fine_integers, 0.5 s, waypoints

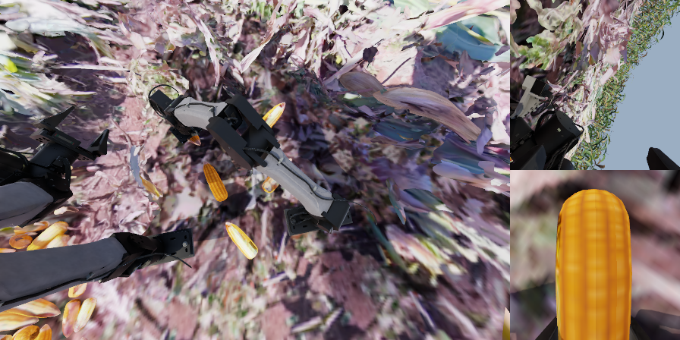R 418 155 65, 26 16 -95, 55 -84 1, 45. L 354 348 299, 90 -39 -20, 34 34 88, 78. Camera 48 -14 715, 24 -11 -96, -18 -98 7
41786,15523,6509,-28993,-8653,-4648,4493,35372,34786,29865,12361,13119,5027,7783

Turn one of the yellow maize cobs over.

41901,15633,6455,-28951,-8635,-4736,7442,35375,34774,29886,12364,13112,5031,7870
